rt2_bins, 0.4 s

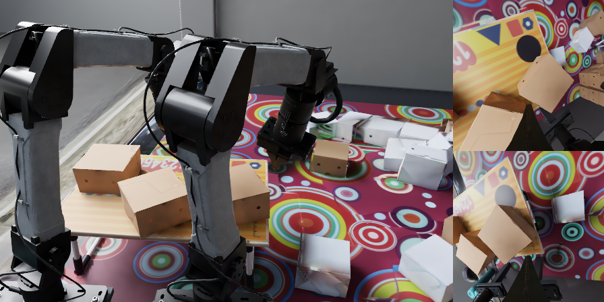R 251 -261 151, 27 15 -95, -37 -90 -25, 0. L 326 -88 151, 10 -40 -91, -45 -84 32, 0. Camera -430 -195 579, 86 5 -50, 6 -100 0

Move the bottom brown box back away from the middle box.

0 162 128 126 133 141 229 255 93 133 126 133 142 221 255
